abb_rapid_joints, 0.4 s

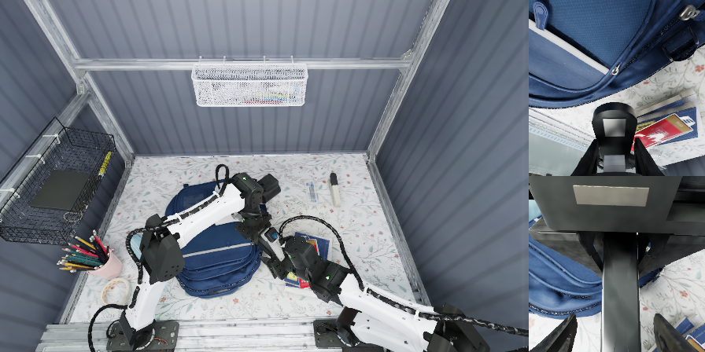R joints 48 55 24 -4 2 0, 209 -79 135, 58 59 -57, 72 -69 1, 67. L joints -50 125 118 -83 13 -95, 252 -41 135, -16 -14 -98, 71 -70 -1, 32. Camera -114 -67 903, 63 0 -78, -1 -100 -1
T_ROB_R: MoveAbsJ [47.7,54.5,23.7,-3.9,2.4,0.3], vmax, fine, tool0;
T_ROB_R: g_MoveTo 66.6;
T_ROB_L: MoveAbsJ [-49.6,125.5,118.5,-82.7,12.7,-94.7], vmax, fine, tool0;
T_ROB_L: g_MoveTo 31.6;

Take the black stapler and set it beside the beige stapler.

T_ROB_R: MoveAbsJ [47.6,53.5,22.3,-0.2,2.7,0.6], vmax, fine, tool0;
T_ROB_R: g_MoveTo 24.6;
T_ROB_L: MoveAbsJ [-49.7,125.5,118.5,-82.8,12.5,-94.5], vmax, fine, tool0;
T_ROB_L: g_MoveTo 0.0;
